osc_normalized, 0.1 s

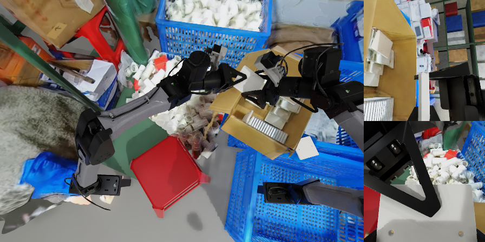R 342 -178 274, 39 71 -59, 87 -50 -3, 86. L 360 -147 281, 22 -96 -19, -12 -22 97, 9. Camera 37 25 803, 31 3 -95, 4 -100 -2

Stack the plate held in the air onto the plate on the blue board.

[-0.003, 0.006, -0.005, 0.000, 0.000, 0.000, -0.52, 0.000, 0.000, 0.000, 0.000, 0.000, 0.000, 1.00]
